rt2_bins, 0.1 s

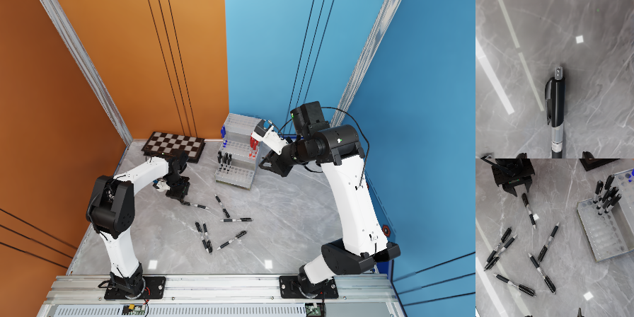R 264 -138 397, 36 56 -74, 83 -56 -3, 27. L 338 183 65, -3 -10 -99, 97 -26 0, 34. Camera -126 -55 878, 65 0 -76, 0 -100 0

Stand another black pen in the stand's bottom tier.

0 128 128 128 128 128 128 181 127 128 120 128 128 128 162
